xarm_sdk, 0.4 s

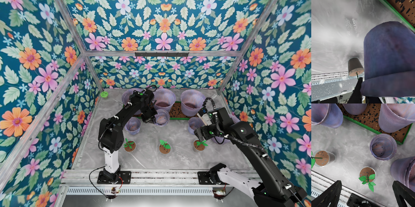R 206 -209 247, 44 20 -87, 42 -91 1, 90. L 301 64 161, -16 -42 -89, 42 -85 32, 5. Camera -107 58 890, 62 0 -79, 0 -100 0
right.set_servo_cartesian([205.5, -208.6, 247.3, 179.7, -29.0, 25.3])
right.set_gripper_position(846)
left.set_servo_cartesian([301.4, 64.4, 160.8, 160.0, 18.3, 19.7])
left.set_gripper_position(51)

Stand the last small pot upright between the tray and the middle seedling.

right.set_servo_cartesian([205.4, -208.6, 247.1, 179.7, -28.9, 25.2])
right.set_gripper_position(850)
left.set_servo_cartesian([280.5, 30.5, 120.2, 168.2, 29.5, 40.2])
left.set_gripper_position(0)
